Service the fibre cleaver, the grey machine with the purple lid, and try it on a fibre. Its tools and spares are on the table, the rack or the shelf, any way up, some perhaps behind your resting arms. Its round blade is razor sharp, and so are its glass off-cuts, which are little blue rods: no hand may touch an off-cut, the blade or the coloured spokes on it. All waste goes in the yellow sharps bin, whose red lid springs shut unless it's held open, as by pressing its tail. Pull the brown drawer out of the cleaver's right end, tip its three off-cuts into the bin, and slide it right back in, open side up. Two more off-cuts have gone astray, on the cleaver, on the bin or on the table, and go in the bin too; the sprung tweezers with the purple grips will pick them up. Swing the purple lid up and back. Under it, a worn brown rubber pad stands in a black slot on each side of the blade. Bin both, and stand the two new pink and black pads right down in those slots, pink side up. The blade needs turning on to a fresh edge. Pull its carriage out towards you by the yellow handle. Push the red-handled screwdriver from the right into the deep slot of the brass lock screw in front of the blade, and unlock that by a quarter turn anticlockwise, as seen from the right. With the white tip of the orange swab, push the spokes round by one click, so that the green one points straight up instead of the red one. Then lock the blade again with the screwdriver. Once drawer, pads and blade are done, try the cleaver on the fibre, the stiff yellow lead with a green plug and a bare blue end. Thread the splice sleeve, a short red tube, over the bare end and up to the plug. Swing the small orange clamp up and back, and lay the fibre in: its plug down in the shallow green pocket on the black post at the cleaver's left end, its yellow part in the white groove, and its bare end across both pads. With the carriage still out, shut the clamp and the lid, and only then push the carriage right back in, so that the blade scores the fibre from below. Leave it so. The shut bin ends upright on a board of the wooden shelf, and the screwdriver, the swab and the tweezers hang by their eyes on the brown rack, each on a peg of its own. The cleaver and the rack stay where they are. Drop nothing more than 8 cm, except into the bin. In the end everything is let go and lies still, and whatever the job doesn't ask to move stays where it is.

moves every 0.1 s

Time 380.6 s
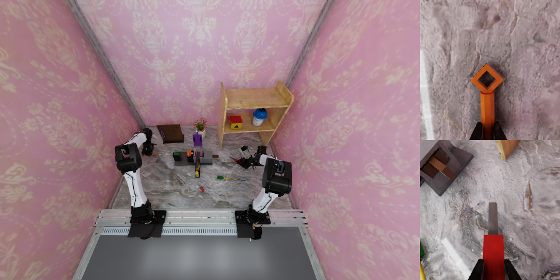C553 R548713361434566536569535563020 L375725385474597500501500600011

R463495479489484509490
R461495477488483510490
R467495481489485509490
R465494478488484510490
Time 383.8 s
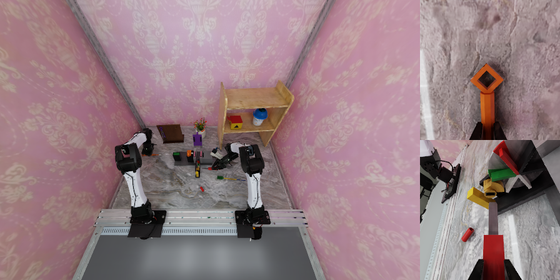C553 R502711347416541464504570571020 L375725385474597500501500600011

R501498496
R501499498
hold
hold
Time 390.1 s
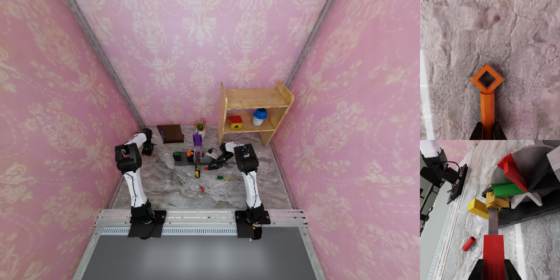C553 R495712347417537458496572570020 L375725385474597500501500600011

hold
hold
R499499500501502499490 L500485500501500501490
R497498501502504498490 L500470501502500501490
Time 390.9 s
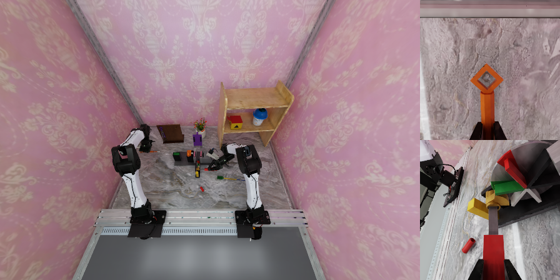C553 R495712346416540464502569572020 L377712386472596506503495600011

R496501509525499498490 L526462494507511508490
R495500510527499498490 L529469495509513509490
R495500510526500498490 L524474495509511508490
R495500510527500498490 L525468500512512509490
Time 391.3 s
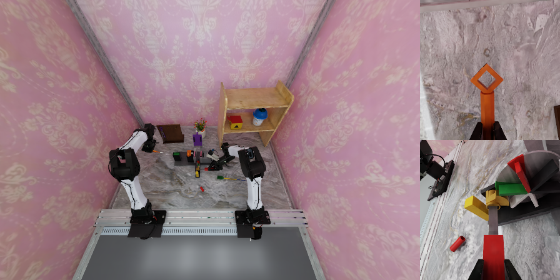C553 R495712346417547471502555584020 L386704382468594514515491598011

R495499510528501499490 L527465501514513509490
R495499510526501499490 L523471500512511508490
R495498511528501499490 L527470499512513508490
R495498511529501499490 L528470500513513509490
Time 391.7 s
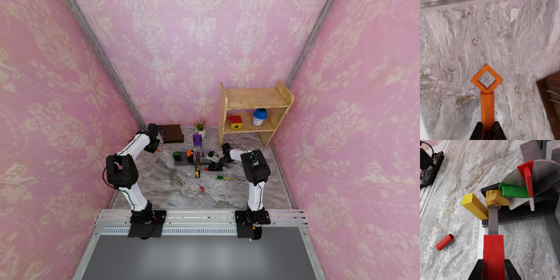C553 R495712346417552481502537593020 L394696379465589527528482594011

R495497511526501499490 L523475499511511508490
R495497511527501499490 L527472500512512509490
R495496511527500500490 L527469501514513510490
R495496511526500500490 L523473500513511509490
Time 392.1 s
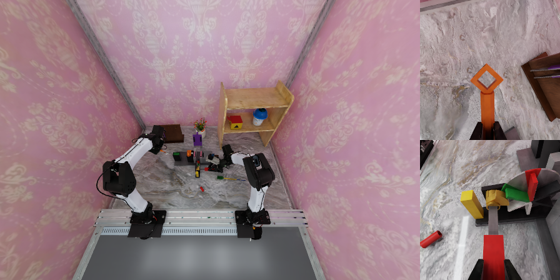C553 R495712346417555491502518598020 L404690377463584540542477588011

R495495511528500500490 L527470500514513509490
R495494511530501500490 L529468501516513510490
R496494510527501500490 L524473501514511509490
R496493511529501500490 L528472501515512509490
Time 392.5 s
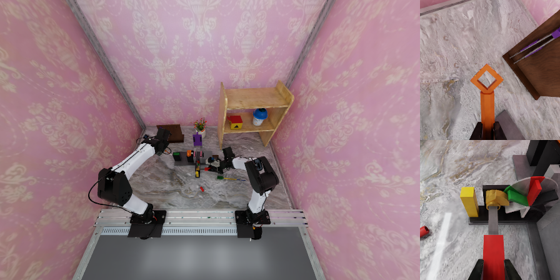C553 R495712346417556502502499600020 L413683375464576554556471578011

R495492511530501501490 L529470501516513510490
R496493509526501500490 L523476501514510508490
R496491510528502501490 L528474500516512508490
R496490510530502501490 L531472501517513509490
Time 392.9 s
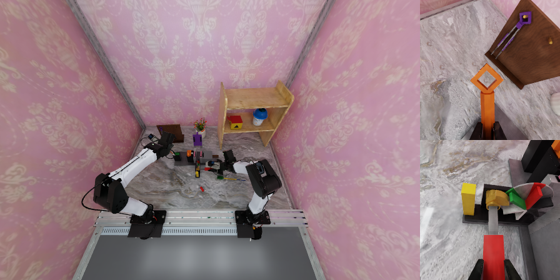C553 R495712346418555513501479598020 L422678373467568566568468566011

R496491509526502501490 L524476501515510508490
R496489510528502501490 L529474501516512508490
R496488509530502502490 L532473500518513508490
R497492508533503501490 L538473497520515510490
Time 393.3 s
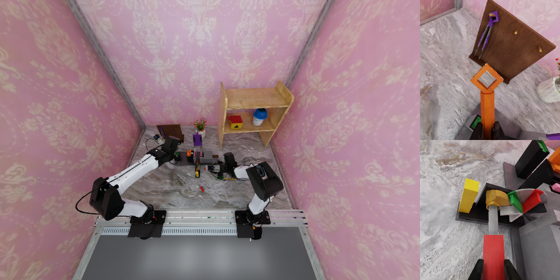C553 R495712347418551524501459591020 L431675371472557577579468552011

R498496507534503500490 L544471497521517510490
R498495506534503500490 L543471499522517510490
R498493506534503501490 L542471499523517509490
R499499502529502500490 L543473498523517509490
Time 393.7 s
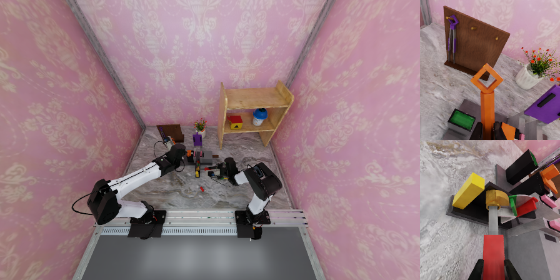C553 R495712347418543537501435576020 L445673368484542589591472530011

R500504499524502499490 L544472497523517508490
R500504498517502499490 L545472496524517507490
R500502499511503499490 L546474496524518506490
R498500500506502499490 L547479495523518506490
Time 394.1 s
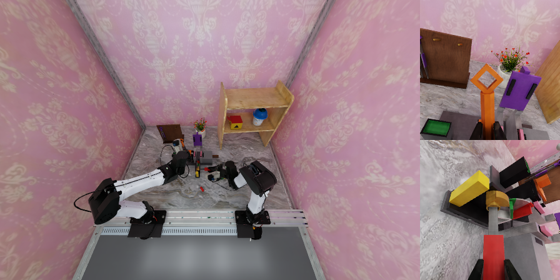C553 R495712347417536543500424565020 L458670366499526597598479507011

R496500501503501500490 L546482495522518507490
R496499502 L535482497518514504490
R496500501 L532482496517513502490
R496499502 L530482496516512500490
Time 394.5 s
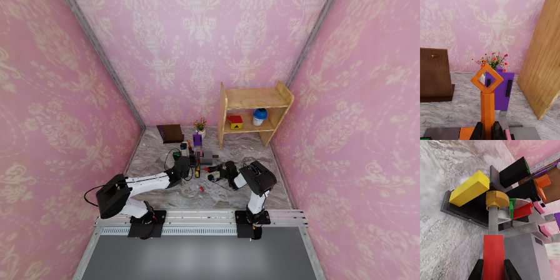C553 R495712347417536543501424564020 L467670365510513599599488492011

R496500502 L530486494514513501490
R496500501 L528489493512512501490
R496500502 L520487494510509499490
R496500502 L517490495509508498490
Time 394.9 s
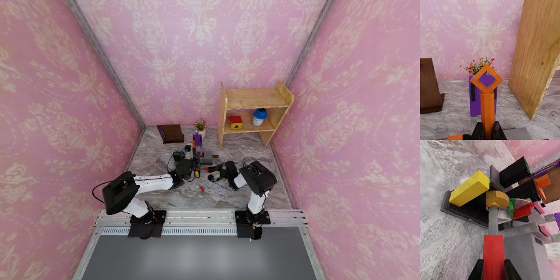C553 R495712347417536543501424564020 L473670364517507598598492484011

R496499502 L514494495507507498490
R496500501 L513498495506507498490
R496499501 L513500494506507498490
R496500502 L514499494506507498490
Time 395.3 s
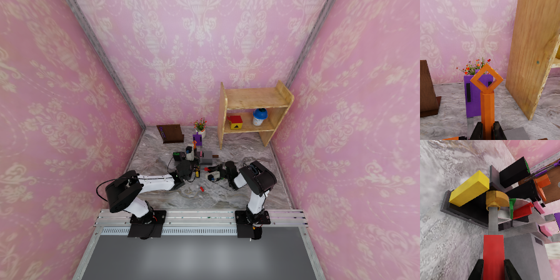C553 R495712347417536543501423564020 L475672364520504598598494481011

R496499502 L514499494506507498490
R496499502 L512496494506506497490
R497499501 L509493495505505497490
R497500501 L508492495505504497490
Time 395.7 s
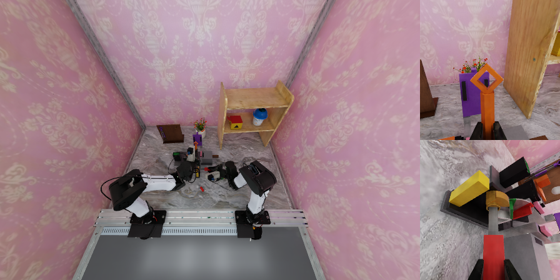C553 R495712347417536543501423564020 L476673363522503598598496479011

R496499501 L508492495504504497490
R496499501 L507493495504504497490
R496499501 L507493496504504497490
R496499502 L506494496503503497490
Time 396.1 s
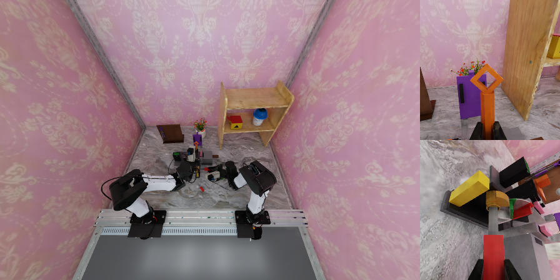C553 R495712347417536544501423564020 L477672363523501597597495477011

R496499501 L504496498502502498490
R497499501 L502497498
R497499501
R496499501
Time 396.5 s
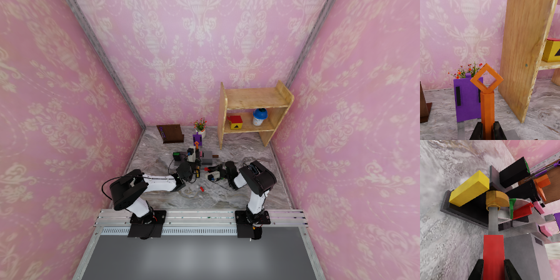C553 R495712347417536544501423564020 L478671362525499597597493475011

R496499501
R496499501
R496499501
R496499501 L500506500500500499490
R496499501 L500511500501500498490
R496499501 L500514501
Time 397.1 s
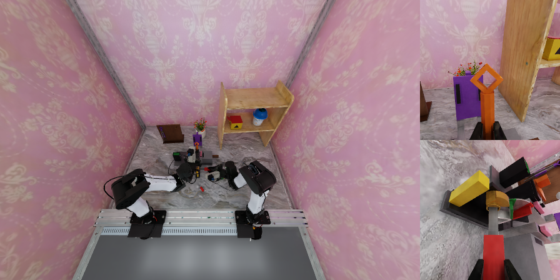C553 R495712347417536544501423564020 L478674362525499597597494475011

R496499501 L500512501
R496499501 L499505501501500498490
R496499501 L499502501
R496499501 L499504501501500499490
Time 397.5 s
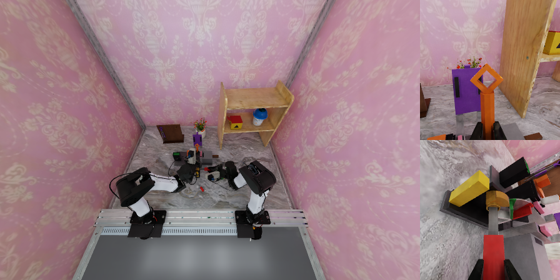C553 R495712347417536544501423564020 L478677362525499597597494475011

R496499501 L499507501
R496499501 L499506501
R496499501 L499502501
R496499501
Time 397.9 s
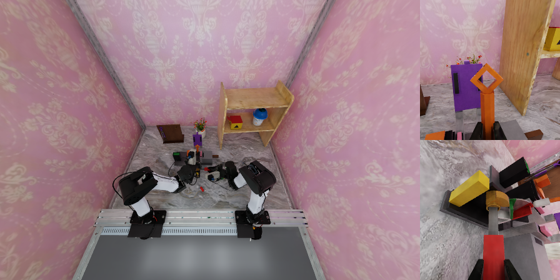C553 R495712347417536544501423564020 L478679362525499597596494474011

R496499501 L499499501
R496499501
R496499501
R497499501
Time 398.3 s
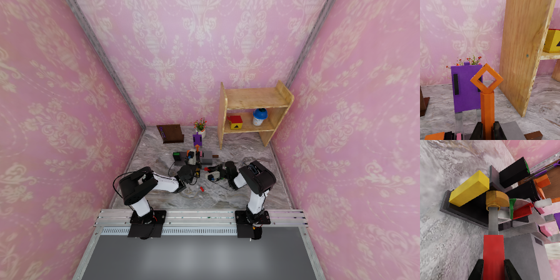C553 R495712347417536544501423564020 L478679362525498597596493474011

R496499501
R496499501
R496499501
R496499501
R497499501
R496499501
R496499501
R496499501 L499502501501500499490
R496499500 L499505501502501498490
R496499501 L499508501
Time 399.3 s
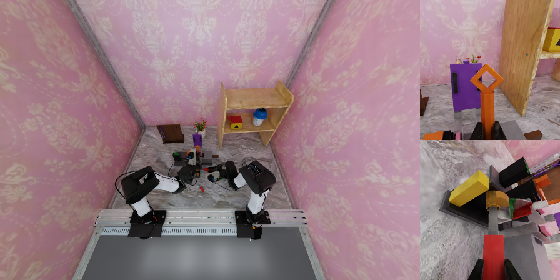C553 R495712347417536544501423564020 L478680362526498596596493474011

R497499501 L498507501
R496499501 L498504502
R496499501 L497503502501500499490
R497499501 L497504502
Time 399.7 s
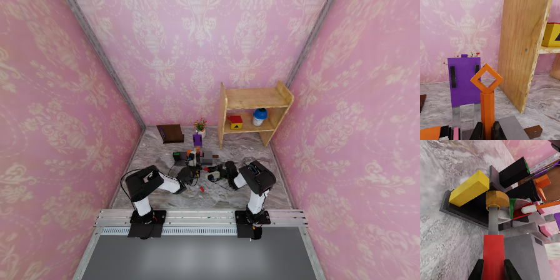C553 R495712347417536544501423564020 L479683362527497596596493473011

R496499500 L497504502
R496499501 L497502502
R496499501 L497500502
R497499500 L497498502
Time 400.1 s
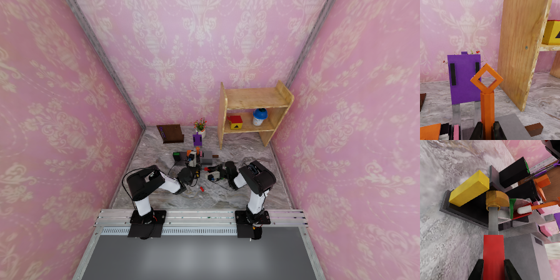C553 R495712347417536544501423564020 L478684362528497596596493472011

R496499500 L497498502
R496499501 L498499502
R497499500 L498499502
R496499500
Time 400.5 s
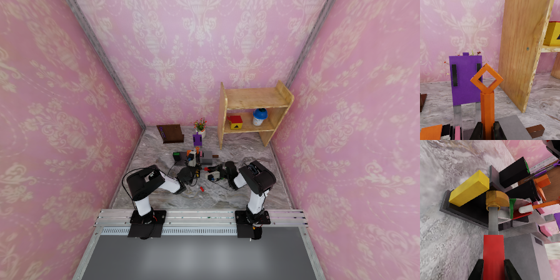C553 R495712347417536544501423564020 L478684362527497596596493473011

R496499500
R497499500
R497499501
R497499500
R496499501
R497499501
R497499501 L502497505
R497499501 L505495510
R497499501 L505495513
R497499501 L506496513501501500490
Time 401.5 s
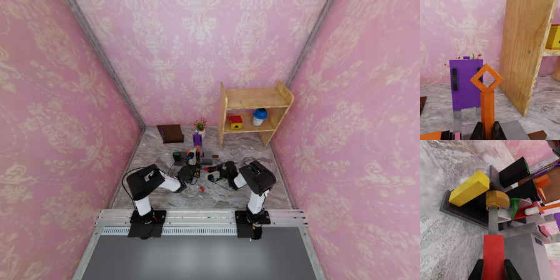C553 R495712347417536544501423564020 L478683364527496596596492473011

R497499501 L504500512
R497499501 L504502512
R497499501 L504498511501501499490
R497499501 L503495510502500498490
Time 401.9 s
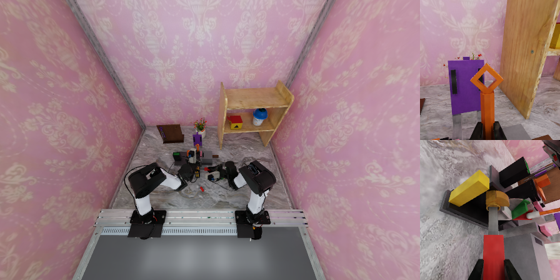C553 R495712347417536544501423564020 L478684368527496596596493473011

R497499501 L503497509
R497499501 L503498509
R497499501 L503497507
R497499501 L503495505
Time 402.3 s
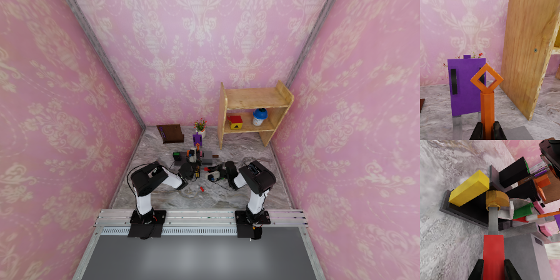C553 R495712347417536544501423564020 L478685370527496596596493473011

R497499501 L503494503
R497499501 L502497501501500499490
R497499501 L500500500500500500490
R497499501 L499505498499500501490
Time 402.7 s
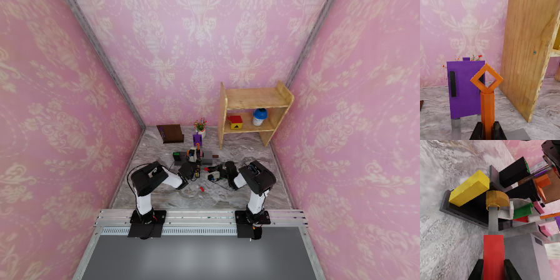C553 R495712347417536544501423564020 L478684370527495596596492473011

R497499501 L498506497
R497499501 L498506497
R497499501 L498506498
R497499501 L498506498
R497499501 L498506498
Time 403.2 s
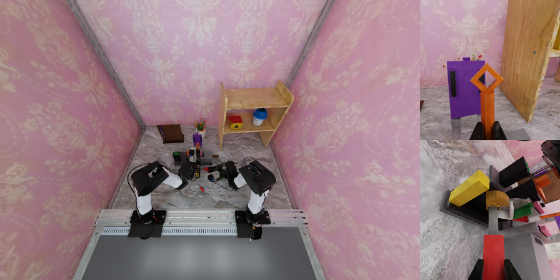C553 R495712347418536544501423564020 L478685370527495596596493473011

R497499501 L498506498
R497499501 L499504498
R497499501 L500503499
R497499501 L500503499
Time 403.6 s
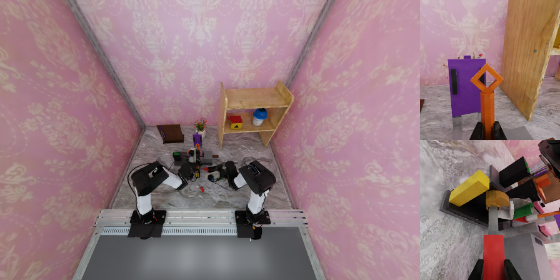C553 R495712347418536544501423564020 L478685370527495596596493473011

R497499501 L500503500
R497499501 L500503500
R497499501 L500502500
R497499501
R497499501
R497499501
R497499501 L501495495498500501490
R497499501 L502489491
R497499501 L504473493
R497499501 L505456497502499497490
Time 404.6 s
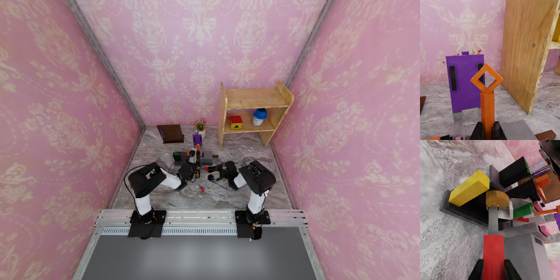C553 R495712347418536544501423564020 L478684368528499596596495472011

R497499501 L503449499504499495490
R497499501 L502449501505499494490
R497499501 L501464500503499496490
R497499501 L501475499502499497490
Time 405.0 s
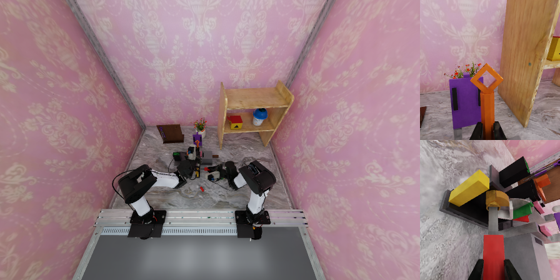C553 R495712347418536544501423564020 L478675368527496596596493473011

R497499501 L501485500
R497499501 L501489500502500498490
R497499501 L500490500502500498490
R497499501 L500493500
R497499501 L499496501501500498490
R497499501 L499499501
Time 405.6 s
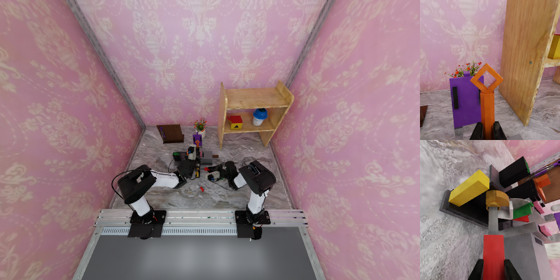C553 R495712347418536544501423564020 L478675368527498596596494473011

R497499501 L499499500501500499490
R497499501 L500498500
R497499501 L500493500
R497499501 L500492500502500498490
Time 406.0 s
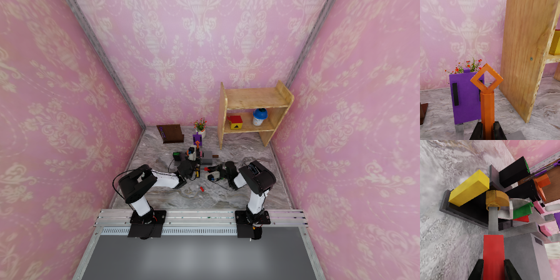C553 R495712347418536544501423564020 L478677368527499596596495473011

R497499501 L500492500502500497490
R497499501 L500492500502500497490
R497499501 L500492500502500498490
R497499501 L500493500
R497499501 L500494500
R497499501 L500494500
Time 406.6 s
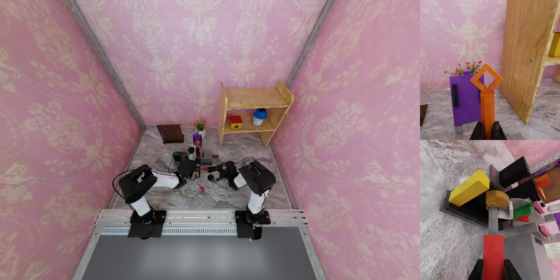C553 R495713347418536544501423564020 L478676368527498596596494473011

R497499501 L500495500
R497499501 L500496500
R497499501 L500496500
R497499501 L500496500
R497499501 L500496500
R497499501 L500496500
R497499501 L500496500
R497499501 L500497500
R497499501 L500498500
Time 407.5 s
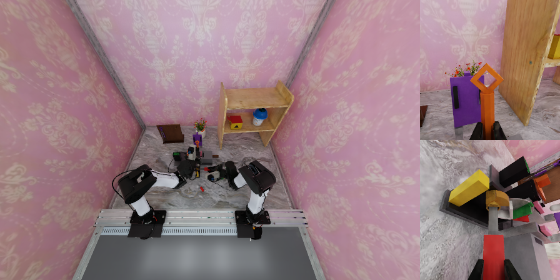C553 R495713347418536544501423564020 L478675368527497596596494473011

R497499501
R497499501
R500499500493501500490 L496487502
R504499500485502500490 L492476504499499499490
R504498500480502501490 L482469509498497500490
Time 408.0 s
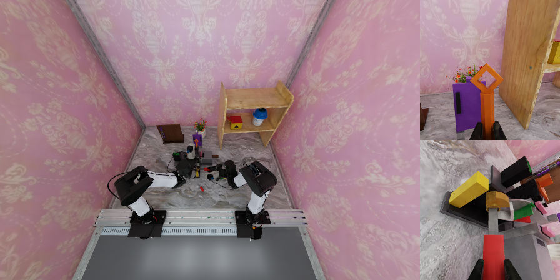C553 R494712347418539541500427568020 L476670368526495596596492474011

R506499499477503501490 L474471514496496501490
R506499497477502501490 L469482516493495504490
R506499497482502501490 L480500512492497505490
R507499497482502502490 L479508512491497506490
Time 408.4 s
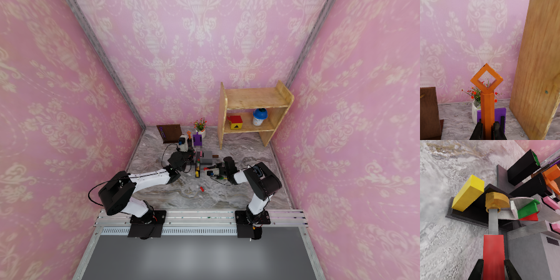C553 R494712347418546534499440580020 L467658373520495598597491480011

R507498497481503502490 L475512514490497505490
R507497497479503502490 L465508518490495505490
R507497497483503502490 L473503513493496503490
R508500496483503501490 L475505512494497502490
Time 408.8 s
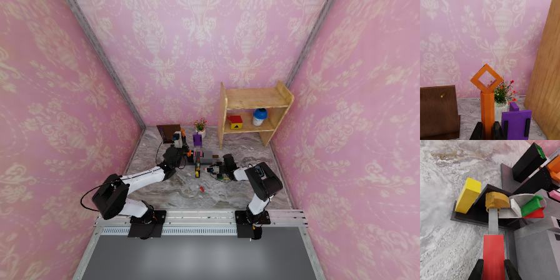C553 R494712347418550527500452588020 L457658378514501599599493486011

R508503496482503501490 L474511514493497502490
R508505496480503501490 L464514518492495502490
R508505496483503501490 L473511514493496502490
R507505495481502501490 L475511512494497501490
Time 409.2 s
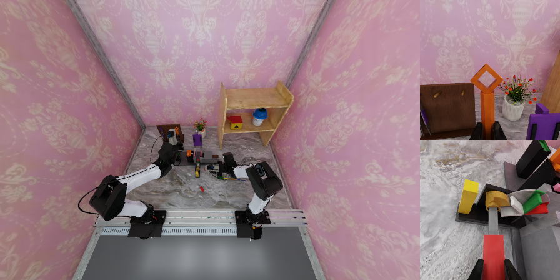C553 R494712347418553521500464593020 L446660383508506600600494493011

R507504496479502500490 L474512513494497501490
R507503496477503500490 L465516516494495501490
R507503496481503500490 L473514513495496501490
R507504495481503500490 L477518513495497501490
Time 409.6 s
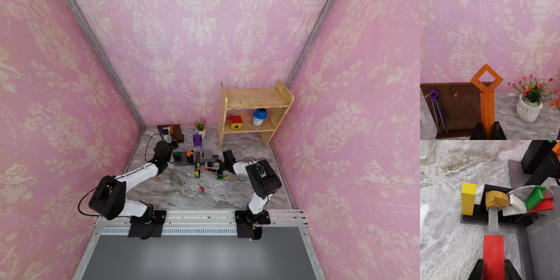C553 R495712347418556512500478598020 L436662387502509600600495499011

R507502496480503501490 L477524514494497501490
R506502496478503501490 L469531518493496501490
R506502496482503501490 L477528514493497501490
R506501496482503501490 L482532512495498501490
